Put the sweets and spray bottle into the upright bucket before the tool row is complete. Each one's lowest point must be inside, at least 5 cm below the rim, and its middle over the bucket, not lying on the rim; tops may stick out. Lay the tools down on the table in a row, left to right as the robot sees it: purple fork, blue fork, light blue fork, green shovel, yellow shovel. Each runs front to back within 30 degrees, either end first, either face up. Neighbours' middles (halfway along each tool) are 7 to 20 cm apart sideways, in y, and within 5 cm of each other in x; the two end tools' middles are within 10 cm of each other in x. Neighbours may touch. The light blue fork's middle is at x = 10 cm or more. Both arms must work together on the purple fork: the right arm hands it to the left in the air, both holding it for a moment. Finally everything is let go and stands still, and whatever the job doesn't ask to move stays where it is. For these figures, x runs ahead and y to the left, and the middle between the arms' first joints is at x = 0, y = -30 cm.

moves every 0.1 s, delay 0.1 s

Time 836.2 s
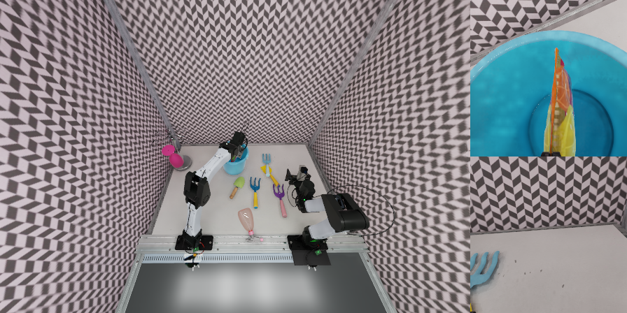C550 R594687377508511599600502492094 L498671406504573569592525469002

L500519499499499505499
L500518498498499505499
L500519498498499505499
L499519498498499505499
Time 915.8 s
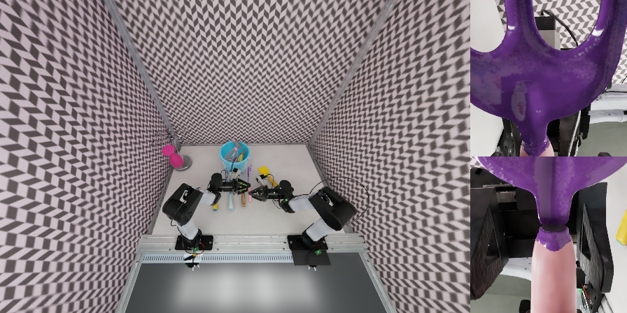C550 R514681333400501501502599515026 L518677341600500498499402482060

L503507505496498501500
L501508506496497501500
L501508506496497501500
L501507506497497501460
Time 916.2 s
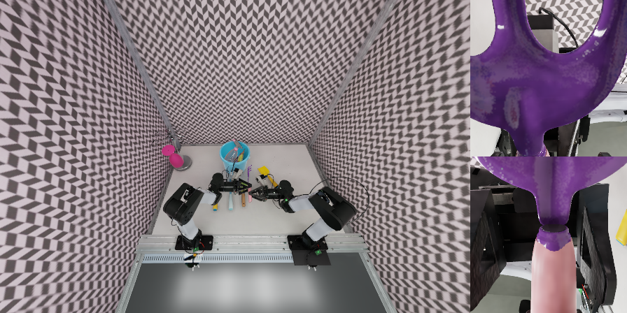C550 R514681333400501501502599515026 L519677341600500497499402482060

L500507506497497501460
L500505505497498501460
L500500503499498500478
L500500503499498500479
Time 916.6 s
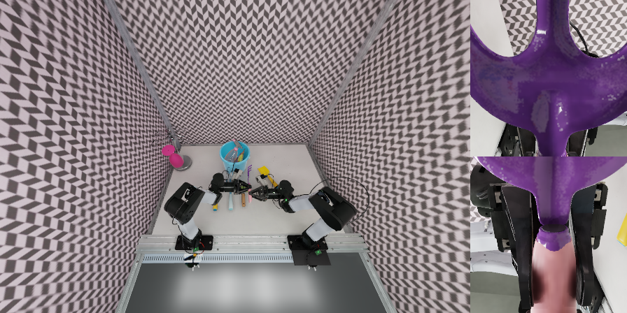C550 R514681333400501501501599516026 L519679341600501498500401484022

L500500503500498500479
L500500503500498500480
L500500503
L500500503
L500500502
L500500503
L500500502
L500500502
L500500502
L500500502
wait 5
R500501498499499500530
R500501497499498500530
R511505494496497498525 L500500499500501500490
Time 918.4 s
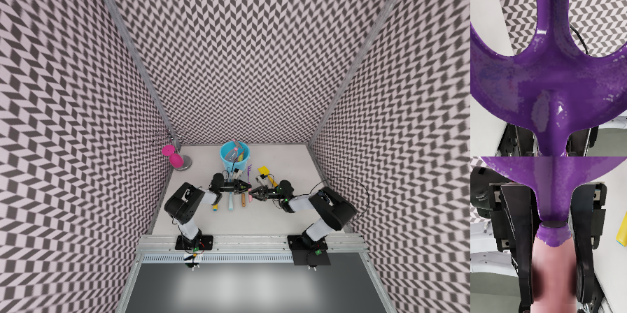C550 R514681333400502501502599515041 L519679343600501502501401485022

R523508494494496497500 L500500490500507500490
R534507498495497495500 L491505485497509501490
R540502504498498494500 L482510484493510503490
R534497512506497489500 L471513480492508507490
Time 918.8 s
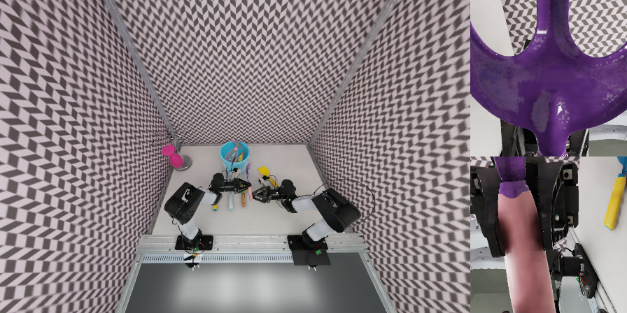C550 R521684333400506499506600508054 L519680345600502505502401486022

R528498519511496484500 L463512478493507510490
R522502523511494479500 L461509473496506515490
R523513519508494475500 L461511470498506520490
R526524513503493471500 L460519470497506524490
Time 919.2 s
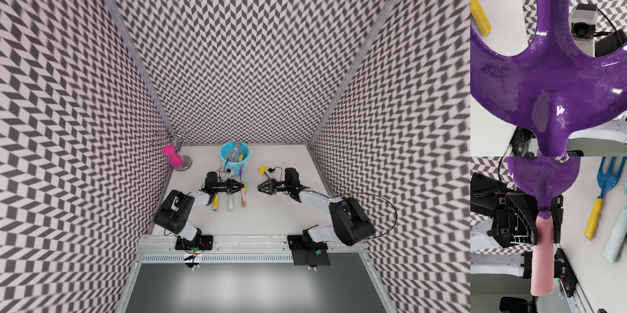C550 R528680342402520500519596519054 L507681344599512508513401490022

R528528514501493468500 L458522472496507526490
R530529513501493467500 L454524472495506527490
R531527510501493467500 L451523470495506528490
R531524511502493468500 L449521467494506529490
